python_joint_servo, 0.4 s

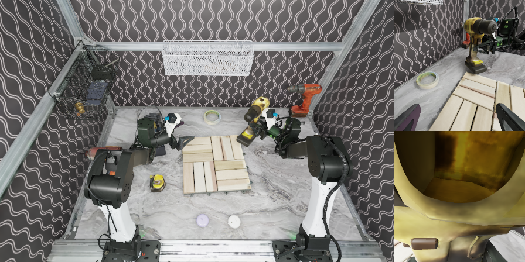R joints 0 123 63 54 -46 -7, 528 -194 139, 70 71 -8, 71 -70 4, 47. L joints -8 103 51 38 54 10, 430 119 185, 49 -86 -16, -87 -49 2, 90. Camera -134 75 876, 63 0 -78, 0 -100 0
right.servo_j([0.001, 2.151, 1.093, 0.945, -0.804, -0.121])
right.gripper.move(0.047)
left.servo_j([-0.135, 1.796, 0.893, 0.672, 0.940, 0.171])
left.gripper.move(0.090)

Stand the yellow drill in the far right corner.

right.servo_j([-0.080, 2.101, 1.085, 1.142, -0.749, -0.095])
right.gripper.move(0.003)
